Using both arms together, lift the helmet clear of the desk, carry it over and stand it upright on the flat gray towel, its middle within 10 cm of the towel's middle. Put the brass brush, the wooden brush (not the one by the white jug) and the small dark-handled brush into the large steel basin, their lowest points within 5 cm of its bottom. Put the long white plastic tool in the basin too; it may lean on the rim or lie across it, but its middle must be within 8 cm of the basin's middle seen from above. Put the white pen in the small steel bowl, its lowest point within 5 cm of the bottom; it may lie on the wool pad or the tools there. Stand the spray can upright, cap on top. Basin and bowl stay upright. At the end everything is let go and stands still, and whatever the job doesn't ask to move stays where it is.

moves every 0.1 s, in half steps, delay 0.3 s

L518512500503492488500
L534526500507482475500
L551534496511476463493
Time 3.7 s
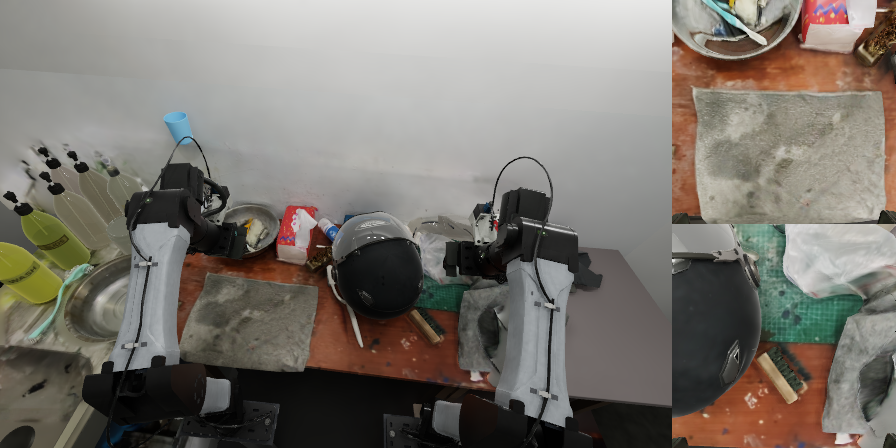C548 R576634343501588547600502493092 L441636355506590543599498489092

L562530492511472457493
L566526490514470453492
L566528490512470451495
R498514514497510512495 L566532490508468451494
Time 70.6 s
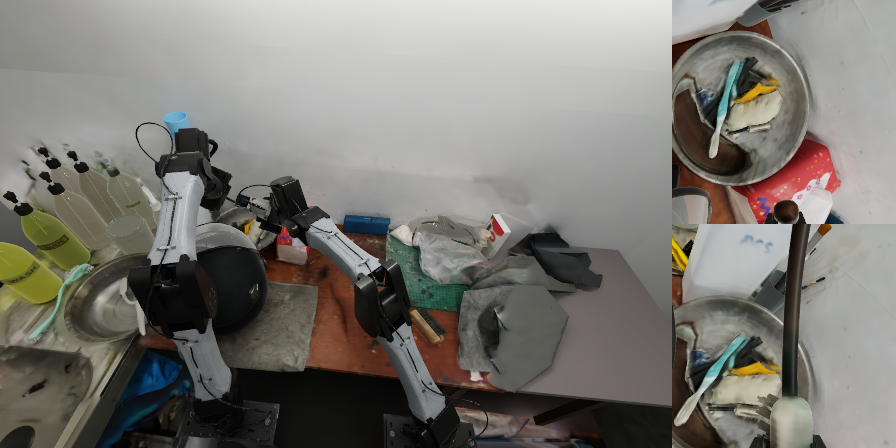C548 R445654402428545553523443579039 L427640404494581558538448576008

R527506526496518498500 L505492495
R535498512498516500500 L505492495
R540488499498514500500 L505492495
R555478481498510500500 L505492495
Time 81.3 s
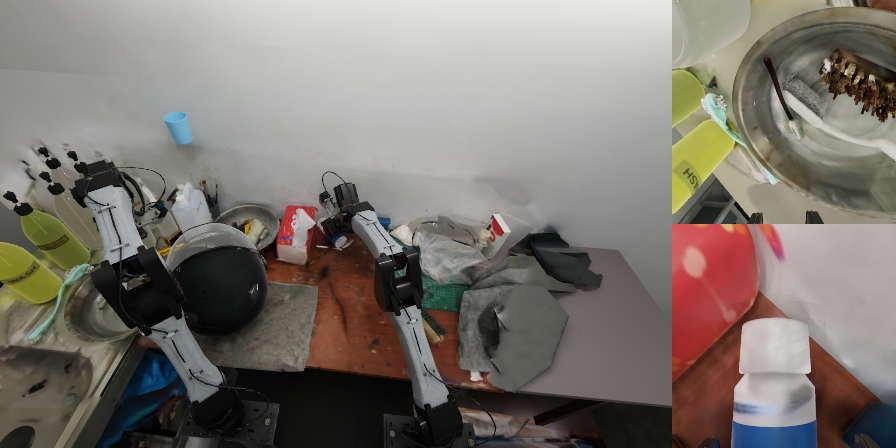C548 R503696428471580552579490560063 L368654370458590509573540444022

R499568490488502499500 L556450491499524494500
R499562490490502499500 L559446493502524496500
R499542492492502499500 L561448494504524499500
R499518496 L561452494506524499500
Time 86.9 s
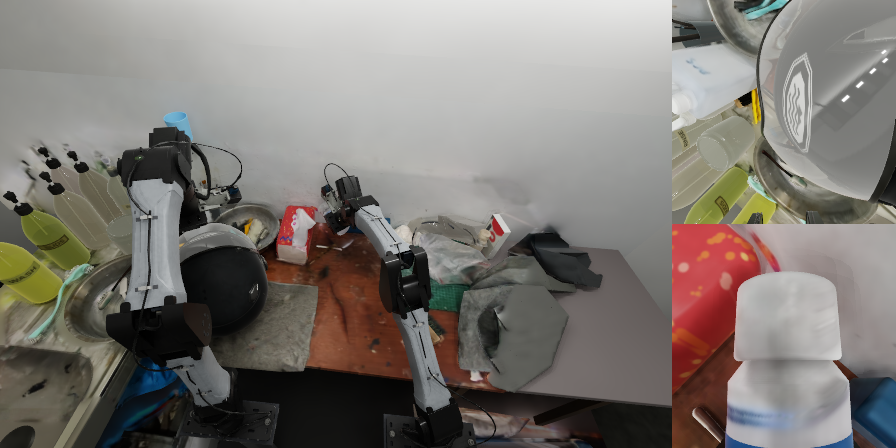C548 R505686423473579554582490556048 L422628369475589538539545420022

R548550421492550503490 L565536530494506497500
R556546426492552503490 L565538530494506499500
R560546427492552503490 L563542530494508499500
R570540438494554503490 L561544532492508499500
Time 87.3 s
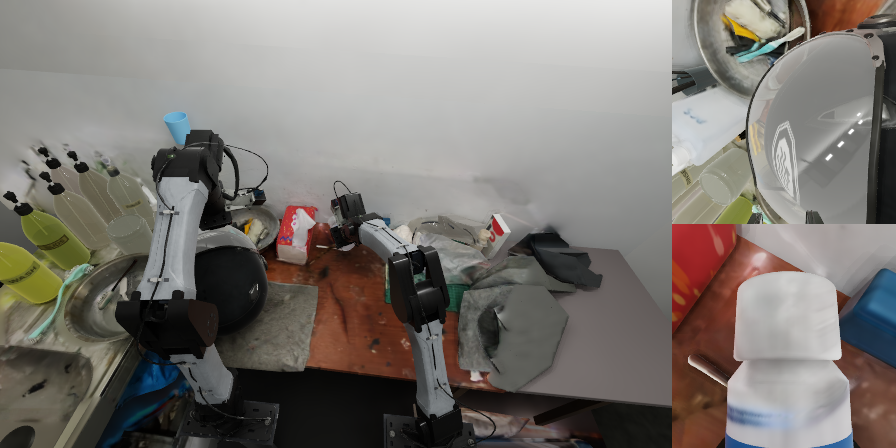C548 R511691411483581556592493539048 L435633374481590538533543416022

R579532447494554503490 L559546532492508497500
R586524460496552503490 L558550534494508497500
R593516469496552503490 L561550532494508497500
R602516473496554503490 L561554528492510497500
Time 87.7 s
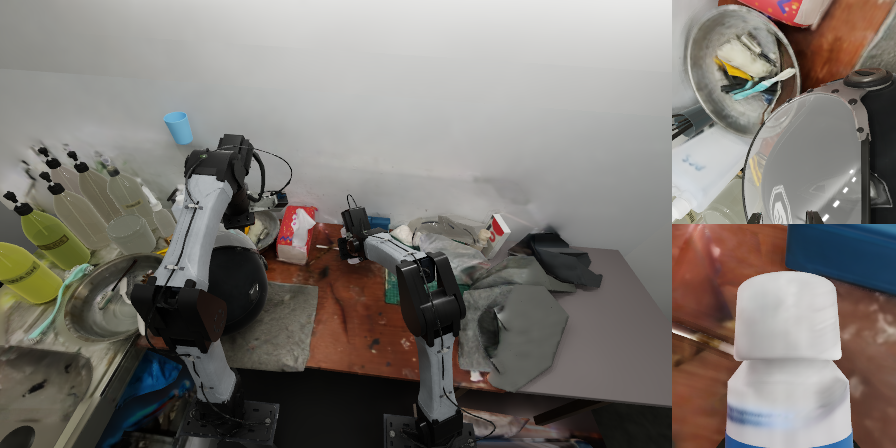C548 R521694400496582558599495514048 L448640380486592537525539412022

R607518469494554501490 L561556530492510497500
R604524459492554501490 L561560530493512495500
R600526454492552501490 L561560530491512495500
R599536454492540501490 L561562528491512495500
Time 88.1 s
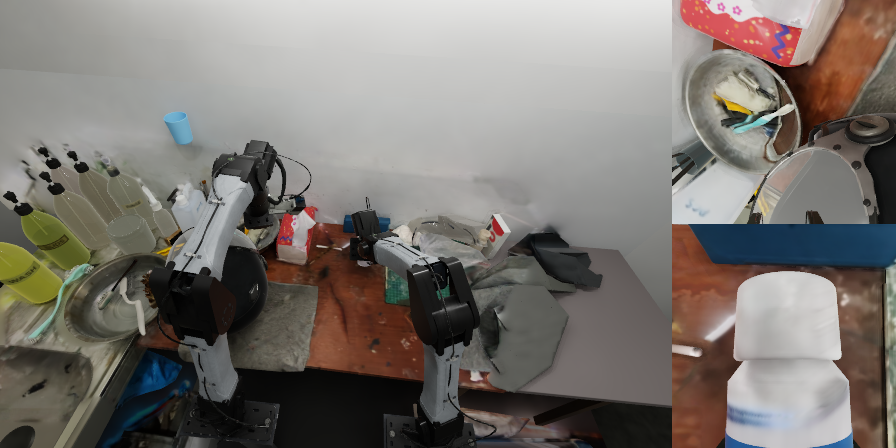C548 R531691397505581559600499494048 L456646386489592537520538410022

R599544454492528499490 L563560530493514495500
R584566458492518497490 L563558530493514495500
R567584464492510497490 L563560528491514495500
R542592467488504497490 L563558530493516495500
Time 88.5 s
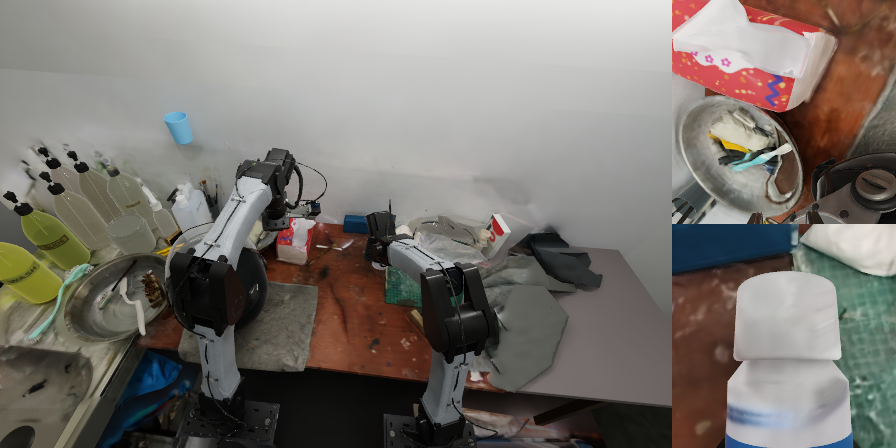C548 R545690393515581557596501473048 L466655392494593535514536408022

R526594469486502496490 L564550536497516494500
R515578474486500496490 L566540538499518494500
R511574473482498498490 L567536541499518494500
R512572471480498498490 L568540539499518494500
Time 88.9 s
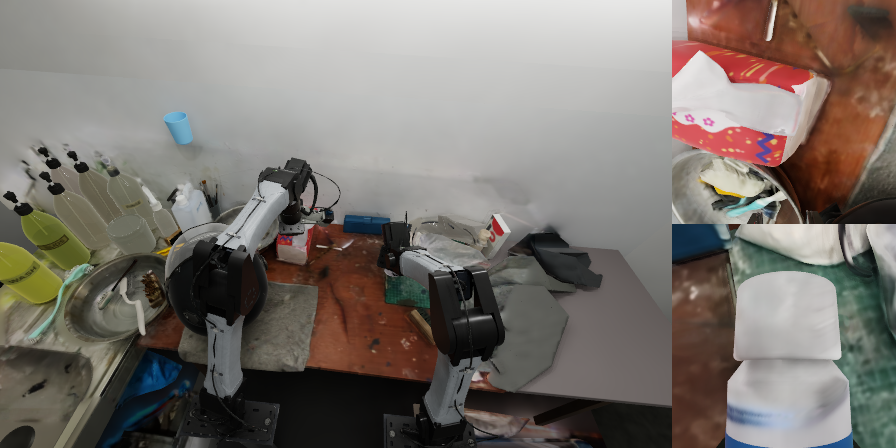C548 R554695391519579559594503466048 L477668396499595530507530405022

R509570473482500498490 L568544539499518494500
R509568473482500498514 L568544539499520494500
R509570473482500498510 L567544541499520494500
R509562477474500501508 L564540536499518494500
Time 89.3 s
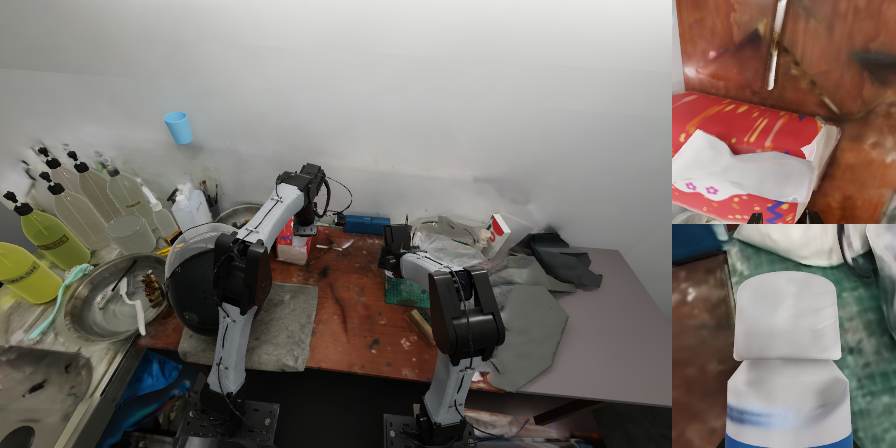C548 R554696391519578559594503467048 L487676402503596528500528404022

R506546485469500504500 L557536529499516494500
R500518498475498507500 L548528522499514494500
R493490523487498510500 L540522517499514496500
R493484523487500510500 L532518514499512496500
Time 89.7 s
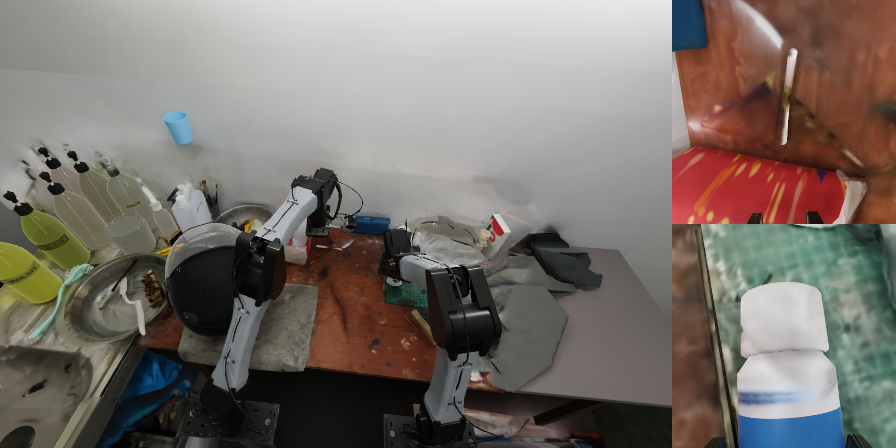C548 R556706385520586546594497466057 L496685409508596526493527404022

R494492517485500510500 L529516512499512496500
R494498515487500510500 L525514507496510498500
R494498515489500509500 L523512507498508498500
R494496513493500507500 L521510507500508498500
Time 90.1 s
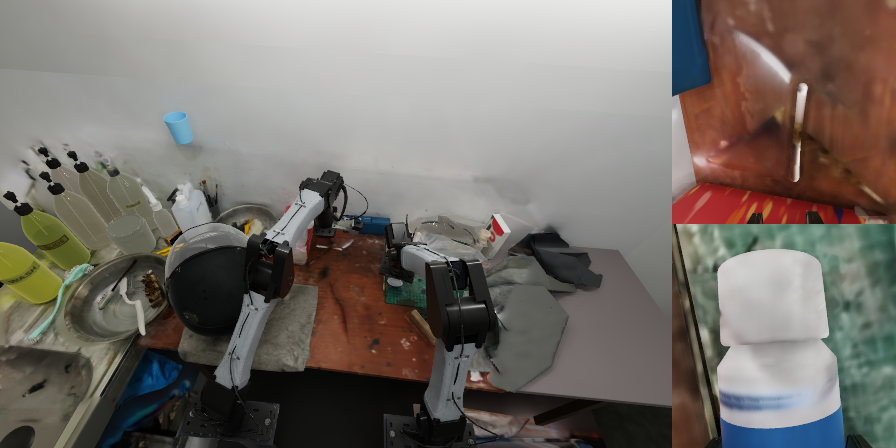C548 R556705386516591537594497467057 L501688411511596525488526404022

R494496513483500510500 L516504502500506498500
R496496514470500514500 L512500500
R497498522466500518500 L508500497
R495498524465500520500 L506500497
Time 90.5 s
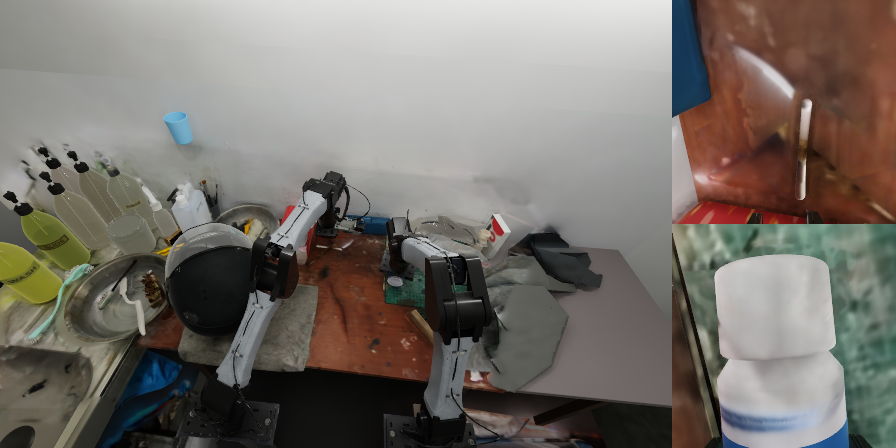C548 R556705386514594531594497467057 L502690412512596524486526404022

R491498521465500522500 L506500497
R489498521465498522500 L506500497
R489500521469498520500 L504500499
R489502521473498519500
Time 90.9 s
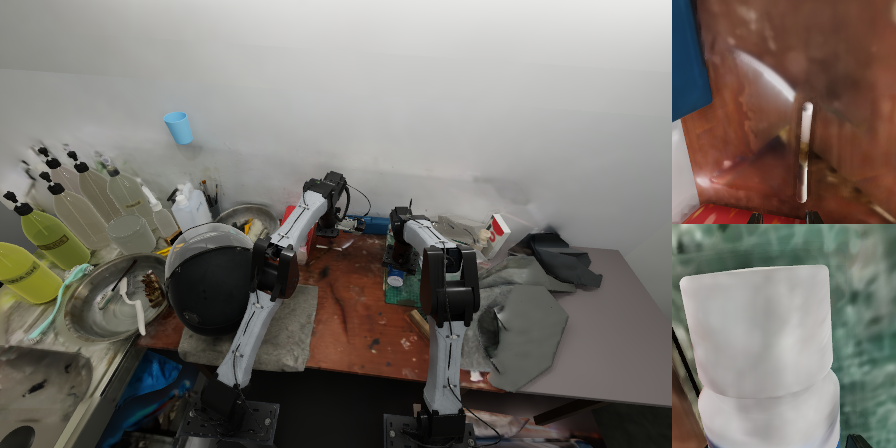C548 R557705387506600504594495466057 L503690412513596524486526404022

R490502517486500514500
R490504515497500510500
R491498507
R494498503
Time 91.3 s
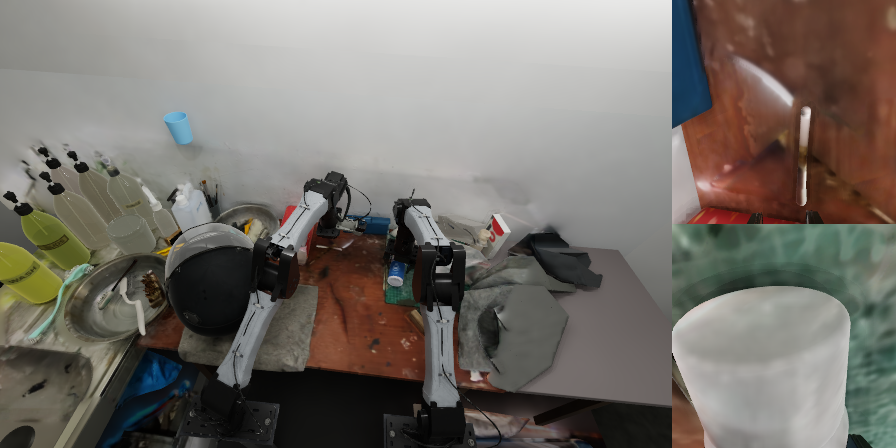C548 R557704388499599487594497467057 L504690412514596524485526405022

R496500501
R496502501
R496502501498500502460
R498504500498500502460
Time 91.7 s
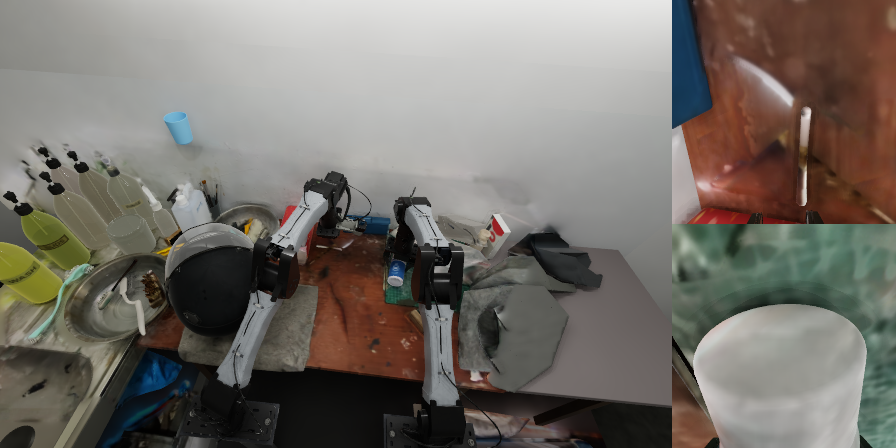C548 R557704390497599487594499467057 L504690412514596524485526405022

R498502500500500500460
R498502500500500500460
R498502498500500500460
hold
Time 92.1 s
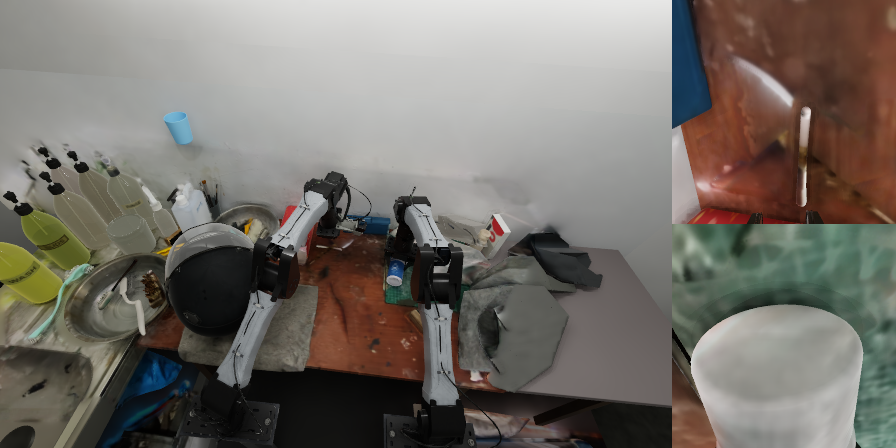C548 R556704390496599486594499467048 L504690412514596524485526405022

R499502496
R499502496
R499502496
R499502496
R499502496
R499502496
R499502496
R499502496 L500520502498500502500
R499502496 L500542502494500503500
R499502496 L500562502492500503500
R499502496 L500568500492502503500
R499502496 L498550500494502503500
R500502496 L499548496492502503500
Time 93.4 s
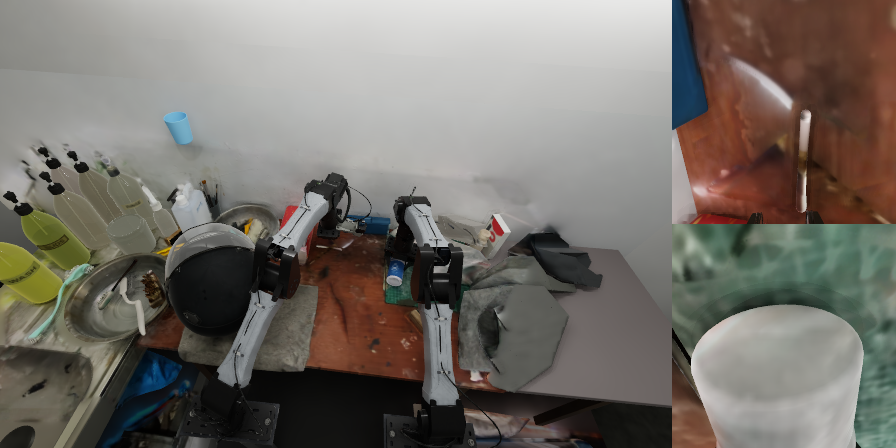C548 R556704390496599486594499467048 L504693413513597522484524404022

R500502496 L499548496492502503500
R499502496 L500542498494502503500
R499502496 L500528500
R499502496 L502518502
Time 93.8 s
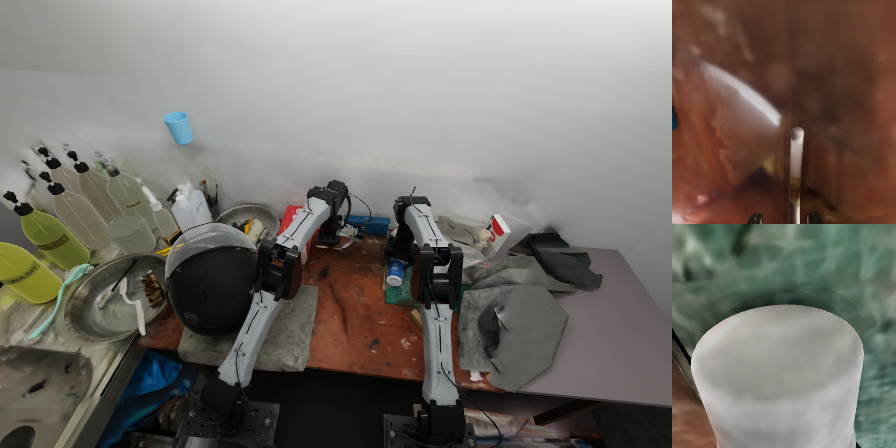C548 R556704390496599486594499467048 L504701413512597519484521404022

R499502496 L500516502
R499502496 L498518498
R499502496 L497520494
R499502496 L497520496
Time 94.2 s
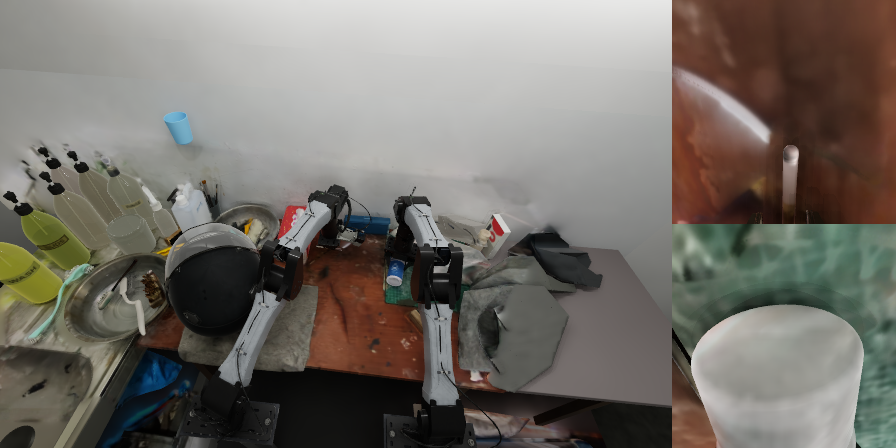C548 R556704390496599486594499467048 L504705413511598518483520403022

R499502496 L497522494
R500502496 L497512494
R500502496 L497510494
R499502496 L497510494
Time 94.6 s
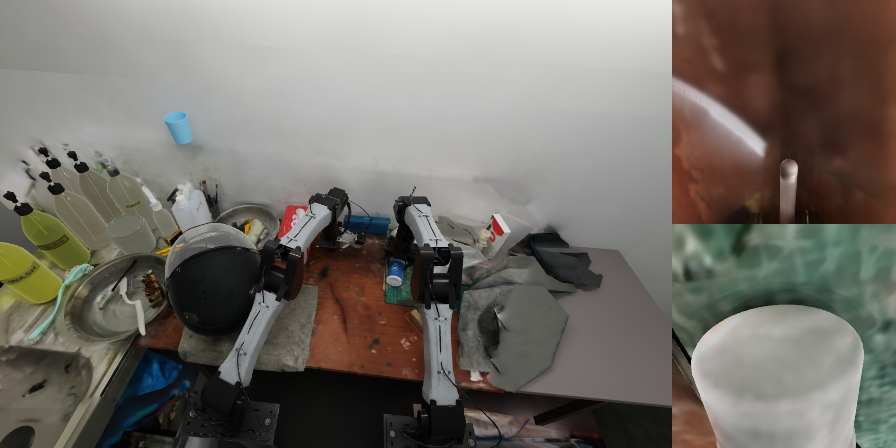C548 R556704390496599486594499467048 L504708413511598518483519403022

R499502496 L497510494
R499502496 L497510494
R499502496 L497510494
R499502496 L497510494498500500477
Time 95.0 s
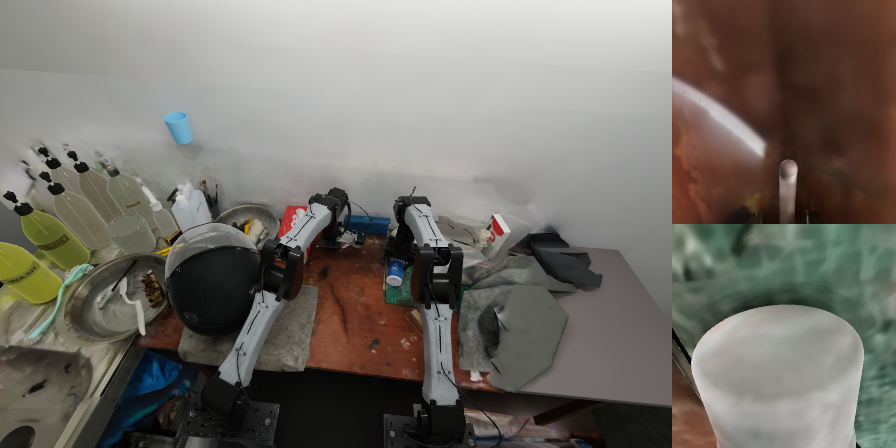C548 R556704390496599486594499467048 L504708413511598518483519403022

R499502496 L497510494498500500477
R499502496 L495508493498500502493
R499502496 L497508494498500502493
R500502496 L497508494498500502493
R499502496 L497508494
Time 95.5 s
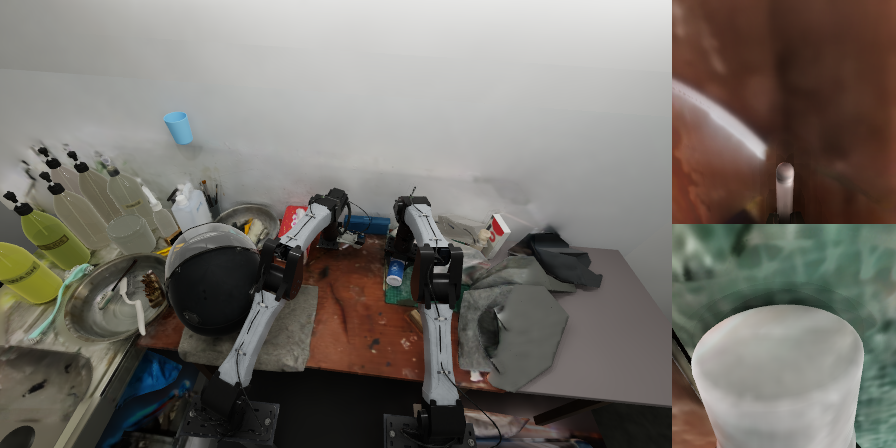C548 R556704390496599486594499467048 L504708413511598518483520403007

R499502496 L497508494
R499502496 L497508494
R499502496 L495508493
R500502496 L495508493
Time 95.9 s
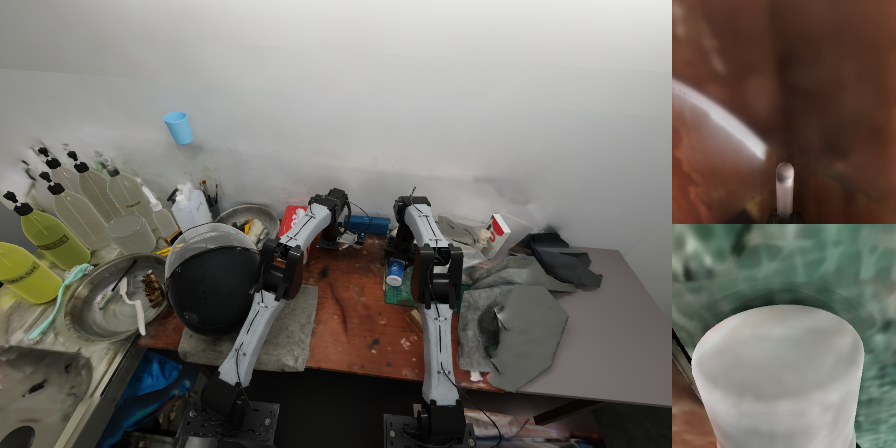C548 R556704390496599486594499467048 L504708413512598518483520404007

R500502496 L495508493
R499502496 L495508493
R499502496 L495508493
R499502496 L497478494500500500493
R499502496 L499448492504498499493
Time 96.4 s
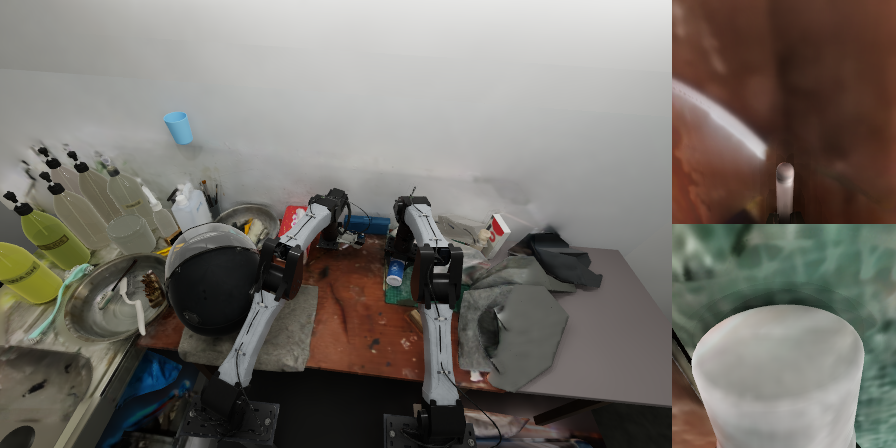C548 R556704390496599486594499467048 L504708413512598519483520404007

R499502496 L499448492
R500474496 L507408489508484497493
R500446496502500498490 L520368484513470496493
R499440506519500492490 L533346480519458494493
R499450520525500493490 L534360500527466491493
R504438513532502488490 L531368492527464493493
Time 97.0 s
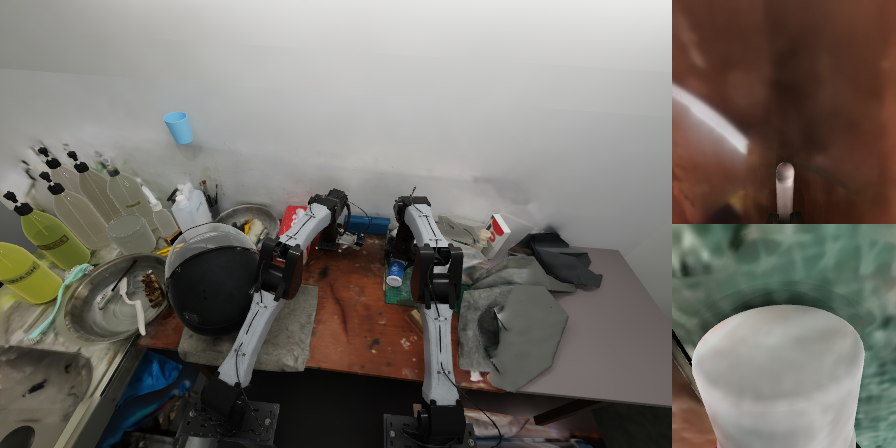C548 R556704388496599484594499467048 L503708410509599514485516402007

R504430515532504488490 L515396490521466495493
R506420515540504483490 L475412491514458500493
R506420517547506478490 L444416495510454503493
R507430511537506480490 L448426499508462503493
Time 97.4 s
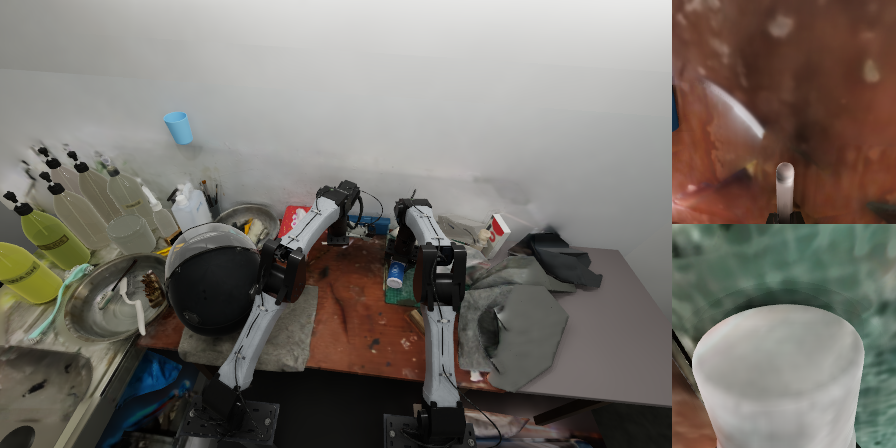C548 R556703388496599489594500467048 L510693407509597522499522403007

R507426509539506479490 L438424512516458500493
R510428515545508477490 L426418525523452497493
R510424513550508474490 L410414525525446497493
R510418515552510474490 L402416524524444499493
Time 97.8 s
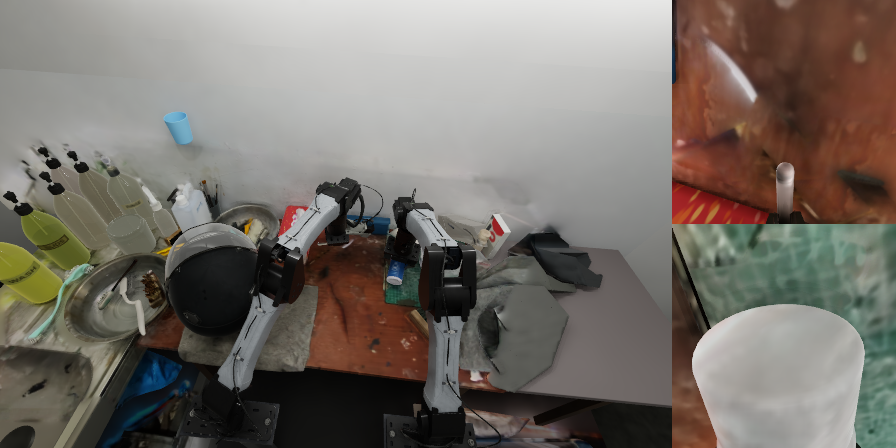C548 R556699389502600507594500466048 L506688403502598521513521403007

R512416518554510472490 L400426524524444499493
R516420518554512472490 L402436522522444501493
R516422518554512474490 L402444522522444501493
R518422518552512474490 L402446522522442501493
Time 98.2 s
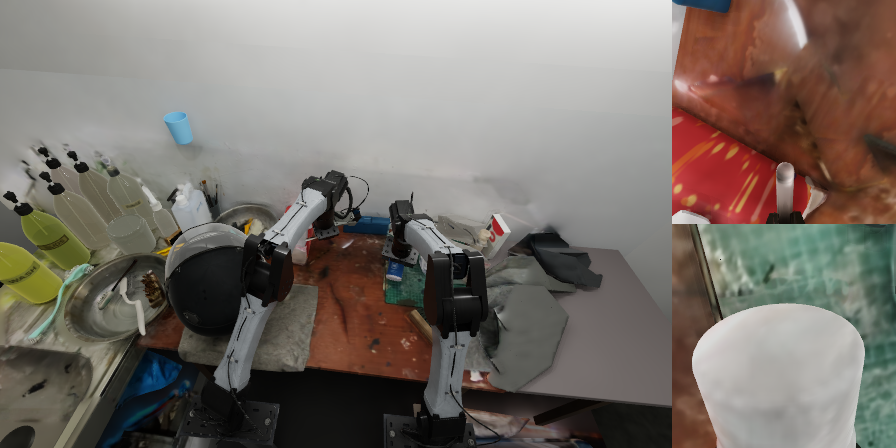C548 R556694391512594532594500465048 L493682406496596528537527411007

R518420518552514474490 L401448522522442501493
R518420518554514474490 L401448522524442501493
R518418518554514474490 L400452524526444501493
R518420514552512472490 L401454522524444501493
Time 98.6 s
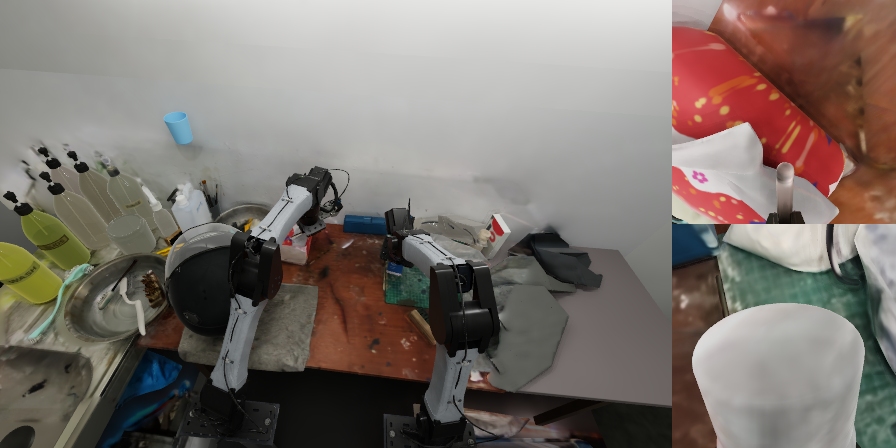C548 R556691393520583551593500464048 L481680409489595530555531423007

R519426512552512472490 L401460522524444501493
R517434510552512472490 L401464522524442503493
R518448504550514472490 L401470522524442503493
R516460500546514471490 L402476522522444503493
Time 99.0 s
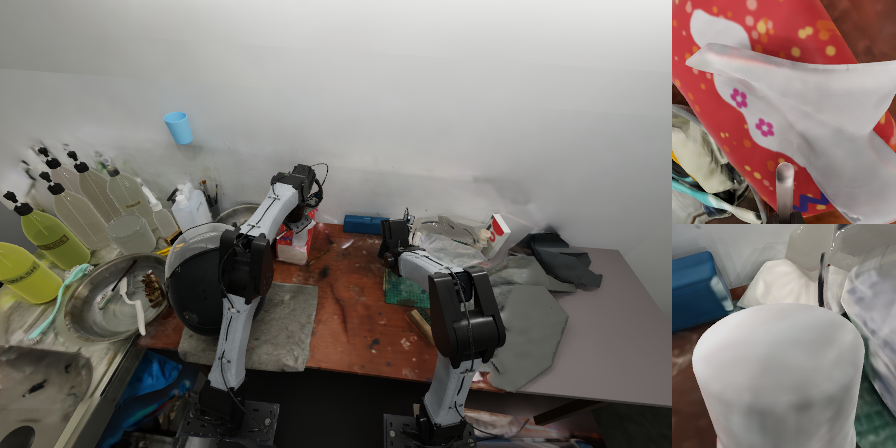C548 R556686397529565571592501461048 L467680412480593532573535441007

R515478496542514471490 L404488524520448504493
R515500494538514472490 L404498524518452504493
R513532490523514475490 L408510529515464506493
R513546492515512478490 L410522529511476505493
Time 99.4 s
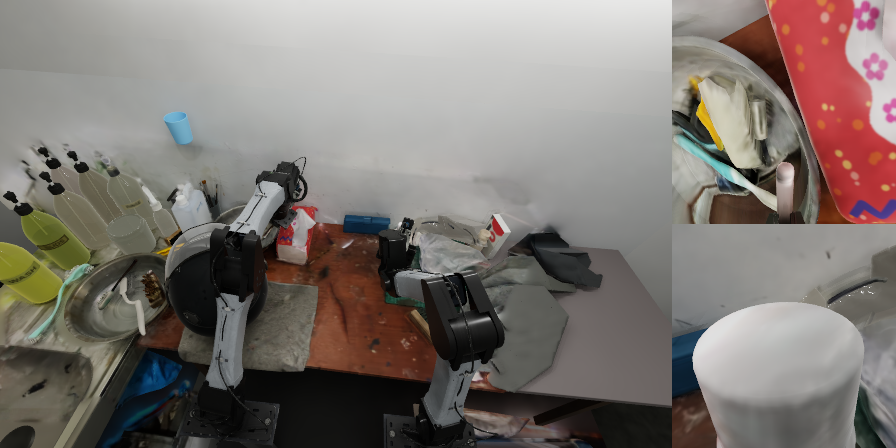C548 R557679400536532587591507460048 L452680415471590532586539466007

R509548495508510485490 L414534524505486505493
R506544497501510490490 L422546514499492506493
R504526499501508494490 L443544507495496505493
R502508500504508497490 L459546503493498505493
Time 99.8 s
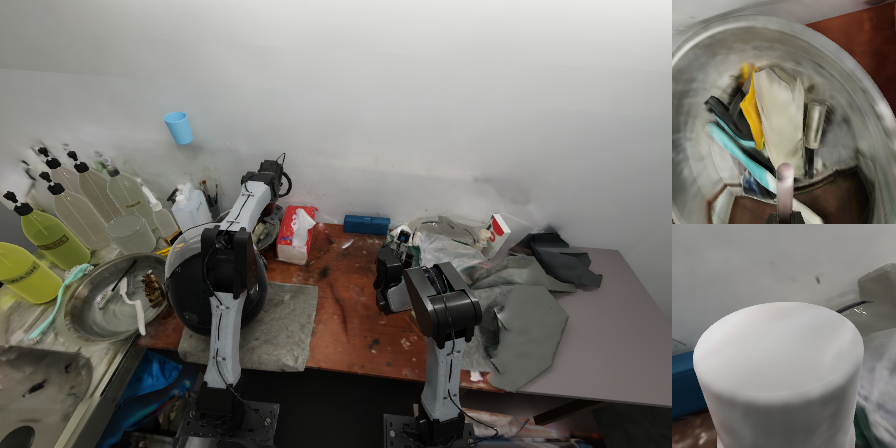C548 R558687399541517590591504458048 L439681420467588535590541482007

R502498500506506497490 L469542504
R502498500506506499490 L473540505
R502498500504506499490 L471540502
R502496502504506499490 L474530499
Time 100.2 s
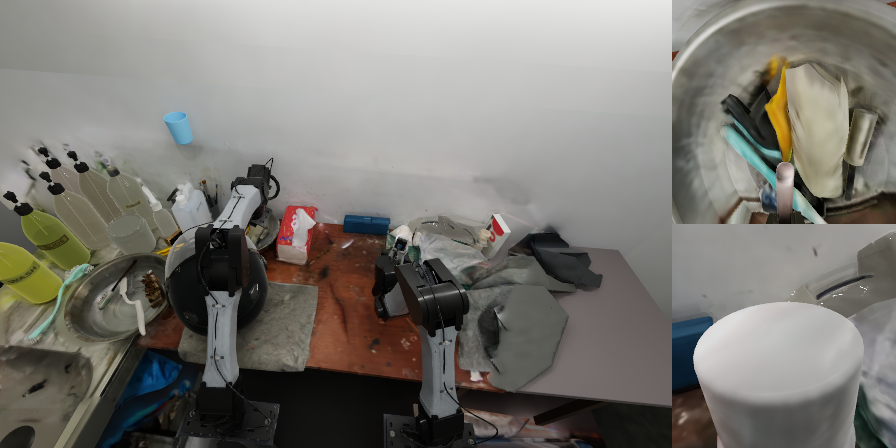C548 R558693399542517589590501457048 L433687422466588534589542483007

R502494502504506499490 L480528498
R502494502504506499490 L484526498
R502494502504506499490 L484526500
R502494502504506499490 L484528498
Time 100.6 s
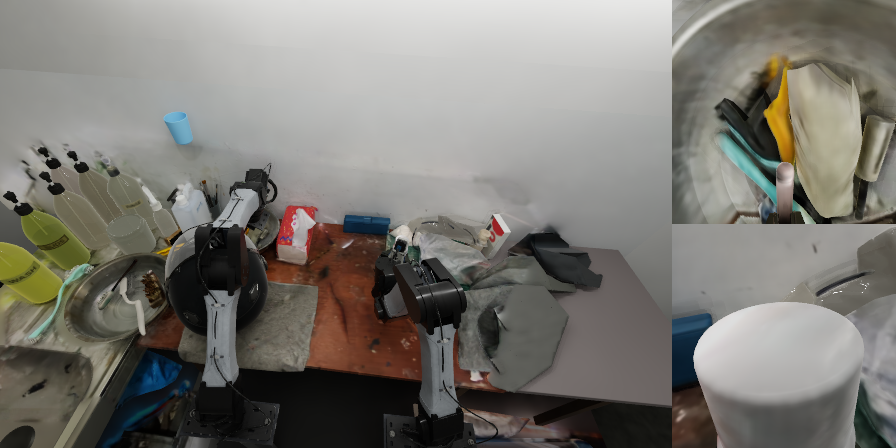C548 R558693398542517589590501457048 L431691422465588533589542483007

R502494502 L482528498
R502494502 L482528498
R501494504 L484520498
R500494504 L486514498
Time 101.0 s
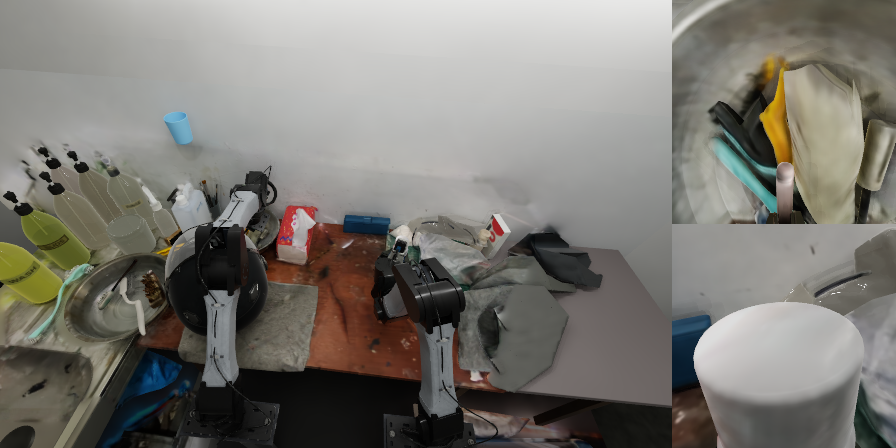C548 R559693398544516589590501456048 L430694423466588534589542482007

R500494504 L486512498
R498494504 L486512498
R498494504502500502524 L486512498500498502516
R498494504502498502524 L488510497498498502516
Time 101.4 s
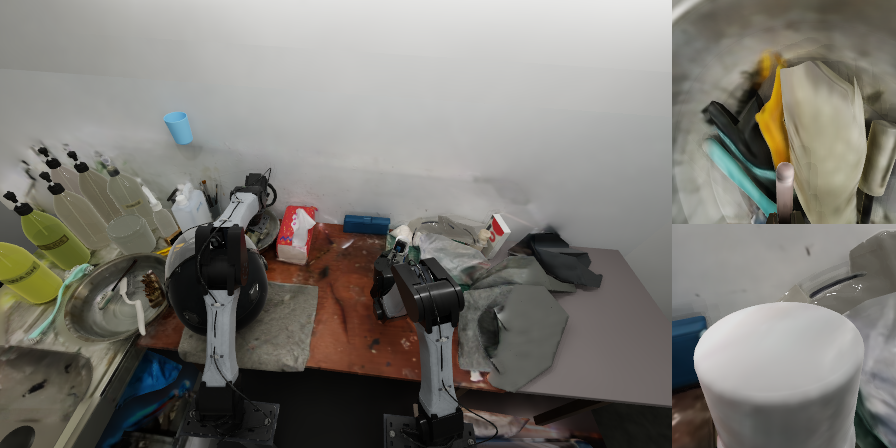C548 R559693398545515588589500454048 L430695423466588533589542482007

R498494504502498502521 L492506497498498502512
hold
hold
L498494500
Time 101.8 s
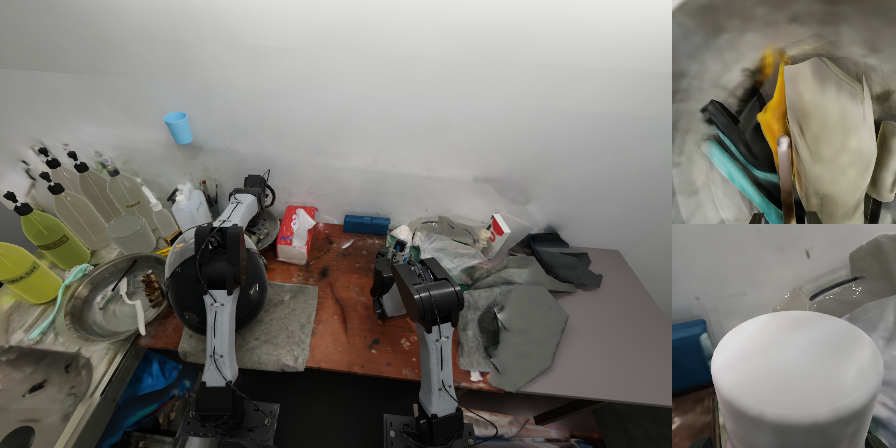C548 R559693399545515588589501454071 L429696422465588533589542483021

L498494500
L498494500
L498494502
L500494502
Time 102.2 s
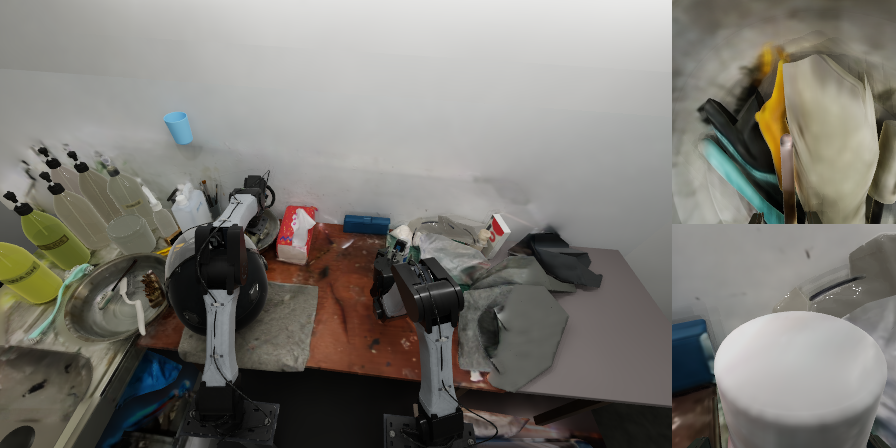C548 R559693399545515588589501454072 L429697422465588532589542483021

L500494502
R500496500 L500494504
R500496500 L502494502
R500496500 L500496502
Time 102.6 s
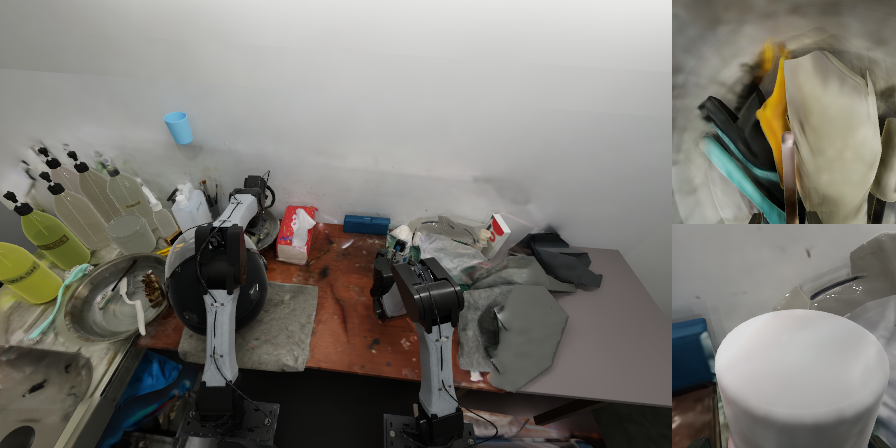C548 R559693399545515588589500454072 L428697422465588532589542483021

R502496498 L502496502
R500496498 L502496502
R502496498 L500496502
R502496498 L500496502
R502496498 L502496502
L502496502
L500496502
L500496502
L500496502
L500496502
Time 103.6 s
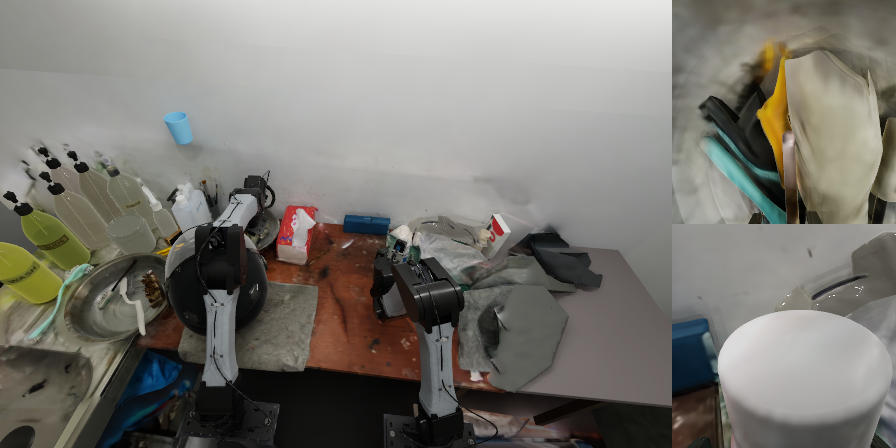C548 R559693399545515588589501455072 L428697422465588532589542483021

L500496502
L500496502
L502496502
L500496502
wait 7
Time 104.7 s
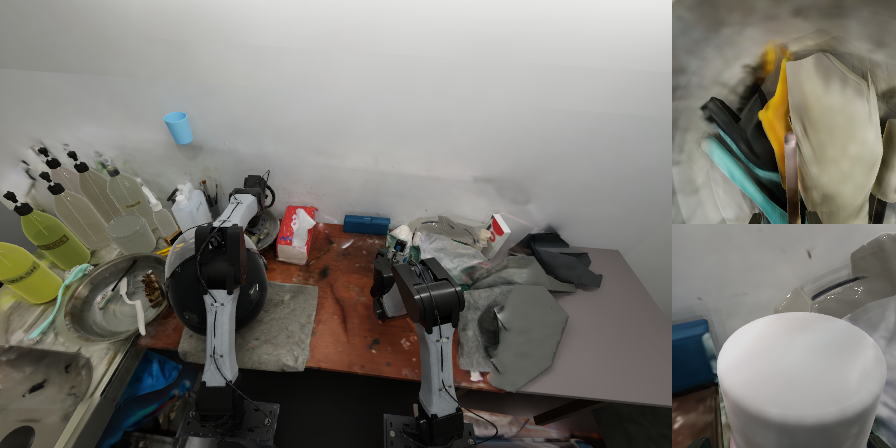C548 R559693398545515588589501455072 L428697422464588532589542483021

hold
R491488489 L508470497
R487476476 L515442494500502500500
R487476478 L514446498
R480466467 L536434488504514499505
R476462453 L562424473500528496505
R473452444 L581420462499538494507
R474446446502506500500 L594428459499546492505
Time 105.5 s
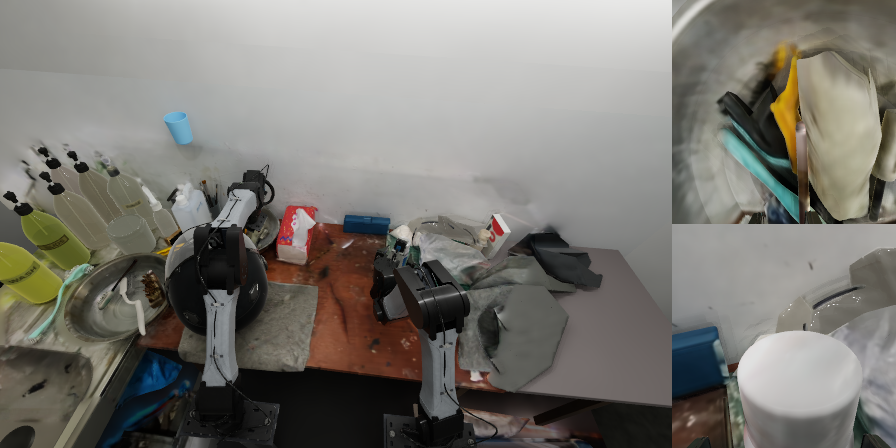C548 R557688395543515589590502457072 L428692422465588531589542482023

R488440450500508500500 L586458456495544491507
R500436452498510500500 L576484457491540491505
R505430456500510502500 L567496462491536491500
R526432469498508504500 L571496461491536491500
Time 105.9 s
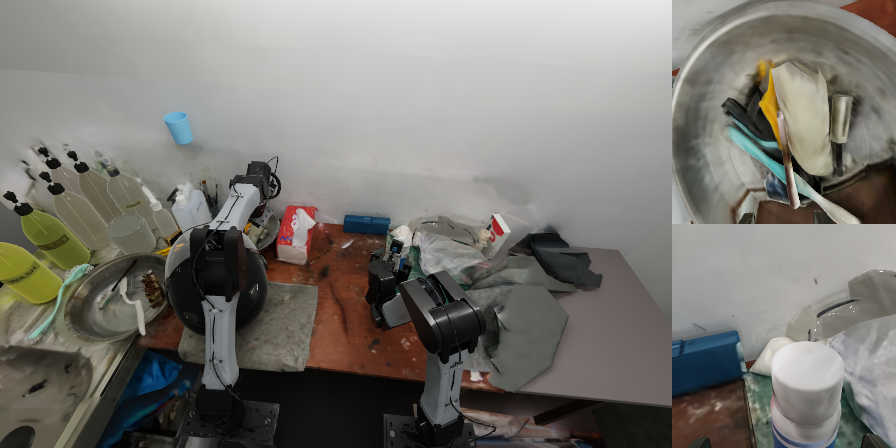C548 R551680387541516590591500458072 L439678418472588538585541467032

R547442478491506505500 L578490459493538491500
R548458490491504505500 L569486464495534491500
R556462507493502507500 L573486461497538492508
R560470520491498509500 L578490455495540491508
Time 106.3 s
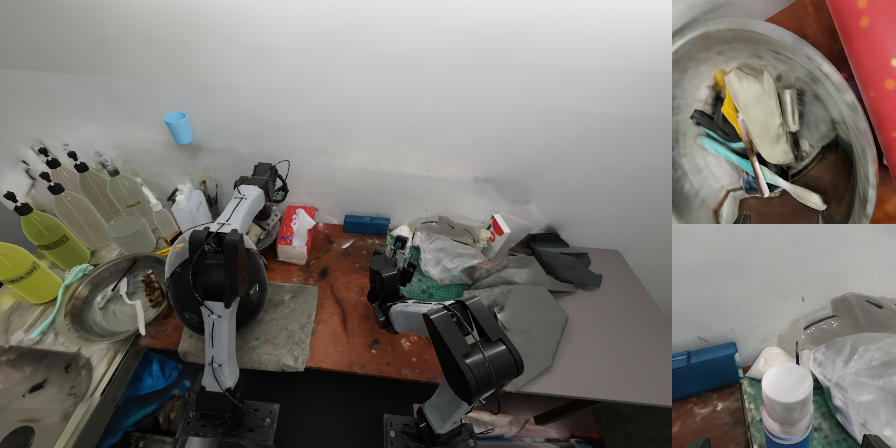C548 R553668380543521588590498457072 L448678413481591538580537452034

R567464527489496511500 L589492449493546489509
R567454531492494513500 L597490448493548489505
R564450534492492513500 L598492446493548489507
R564454534491490511500 L594492445493548489505
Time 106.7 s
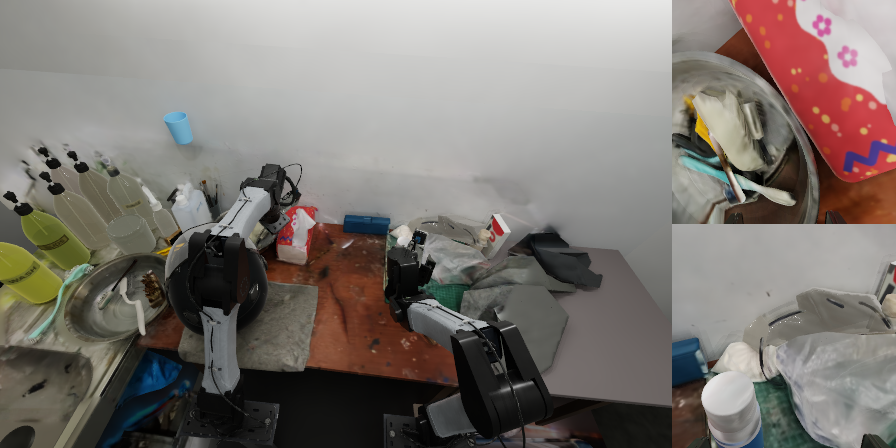C548 R564666378545529584589496454072 L456677409488591539573535441042

R564454534491490509500 L592496443493548489507
R564454532489488509500 L590498441491548489505
R566454533489488507500 L592500439491550489506
R568456535489488507500 L592500439491550489500
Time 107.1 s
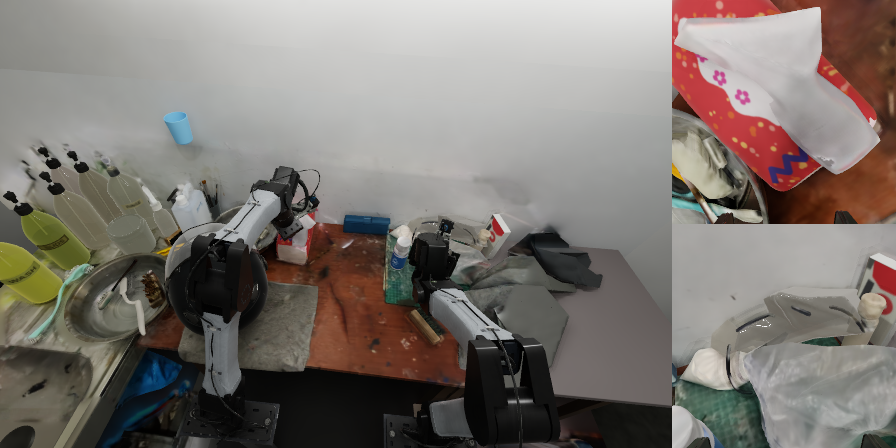C548 R580662381543541580588499453072 L471675403502592538557530424052

R568466535485488506500 L589506433489550489506
R568478537481488506500 L587508430489548489505
R570484537481488506500 L586512428489548489500
R574482537481488504500 L586514428489548489500
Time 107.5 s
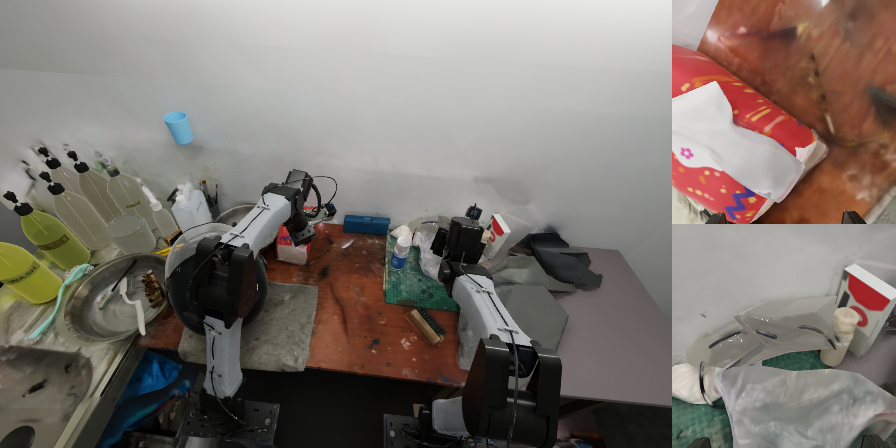C548 R593654382541549577588501453072 L484675398513593535539527412059

R574480536483488504500 L584514428491550489500
R574480536483488504500 L583512430492550487500
R549490530488488502500 L583510430492548487500
R525500527494490499500 L585508432492548487500
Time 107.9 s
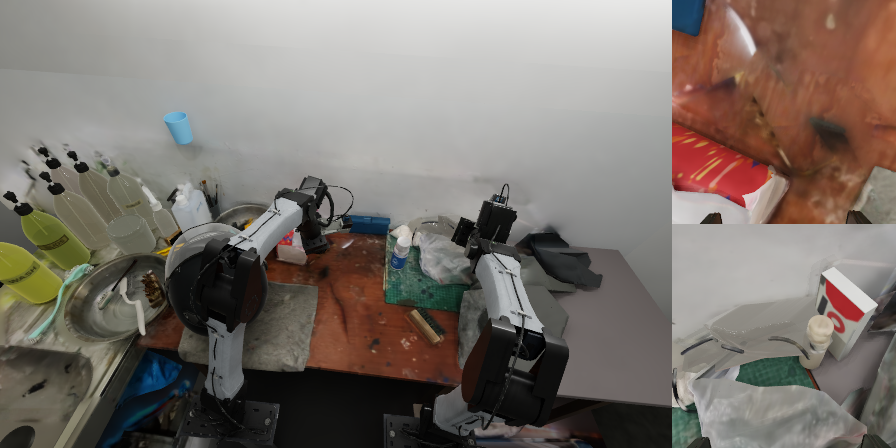C548 R605650384537559572589500454072 L497677390523593527520522405062

R505510523496492500500 L585512430492548487500
R506512519496494500500 L585516432489550489500
R508512519496496500500 L585522432487550488500
R508512519496496498500 L585526434487550490500
